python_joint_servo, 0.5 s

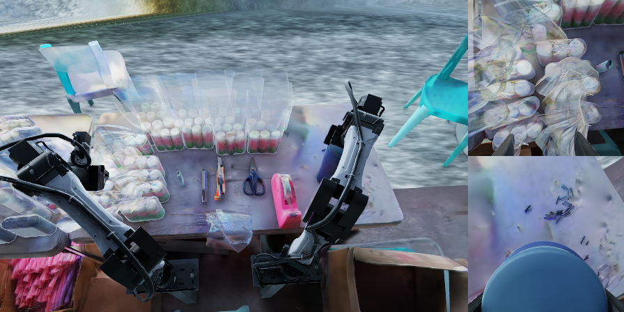R joints -32 97 94 -63 0 0, 336 -407 205, 35 -21 -91, -52 -85 0, 89. L joints 48 77 91 -83 27 48, 233 348 281, 54 -5 -84, -9 -100 0, 50. Camera -150 -14 953, 53 -3 -85, -6 -100 0
right.servo_j([-0.554, 1.686, 1.633, -1.108, 0.008, -0.002])
right.gripper.move(0.089)
left.servo_j([0.840, 1.351, 1.596, -1.455, 0.463, 0.846])
left.gripper.move(0.050)

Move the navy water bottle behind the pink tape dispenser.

right.servo_j([-0.435, 1.805, 1.991, -1.342, 0.010, 0.006])
right.gripper.move(0.048)
